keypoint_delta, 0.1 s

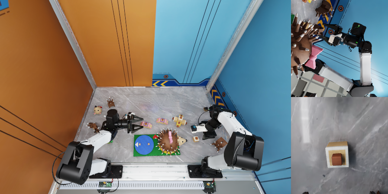R 386 796 334, -15 99 -6, -4 5 100, 61. L -29 681 359, 99 9 9, 4 -91 42, 56. Camera 884, 0 76 65, 100 1 0

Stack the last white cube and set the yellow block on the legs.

R504502491504505504492497512 L500500500500504498500496502
